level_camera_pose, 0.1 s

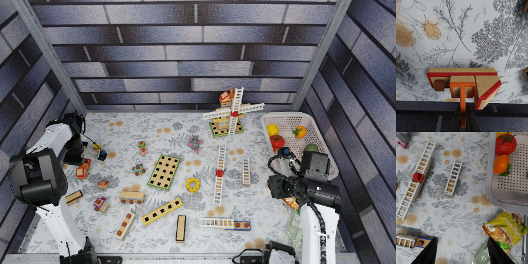R 266 671 338, -10 82 56, 99 0 16, 58. L -507 805 494, -26 97 0, 5 1 -100, 5. Camera 874, 0 77 64, 100 0 0
R567668334490582556599500516058 L373701374474597500505501400005

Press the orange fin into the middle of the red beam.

R566668334490582556599500516058 L374704373475597498505499400018
